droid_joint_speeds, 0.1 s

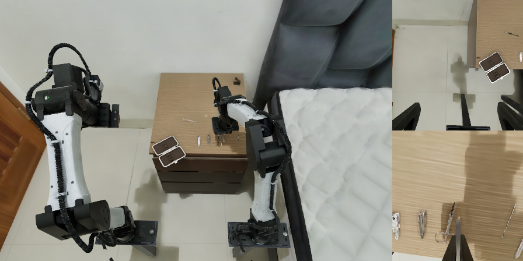R joints 16 115 83 -47 1 8, 403 -120 528, 19 4 -98, 14 -99 -2, 5. L joints 14 76 98 -84 5 11, 270 280 792, 47 2 -88, 3 -100 0, 94. Camera -157 -20 1374, 56 1 -83, 2 -100 0

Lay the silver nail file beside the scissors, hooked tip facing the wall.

[-0.10, -0.08, -0.17, 0.11, 0.01, 0.09, 1.00, 0.00, 0.00, 0.00, 0.00, 0.00, 0.00, 0.00]
